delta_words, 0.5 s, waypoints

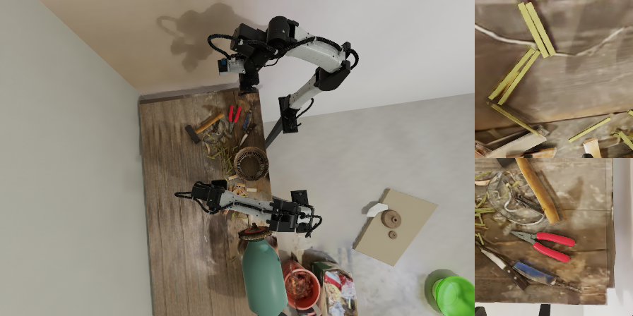R 6 657 394, -43 90 -5, -12 0 99, 94. L -82 903 -20, 0 99 16, -7 -16 98, 31. Camera 960, 0 99 14, 100 0 0

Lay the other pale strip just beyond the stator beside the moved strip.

R right 0 L right 11 up 21 away 35 tipnear 1 ccw 18 tipright 5 open 1
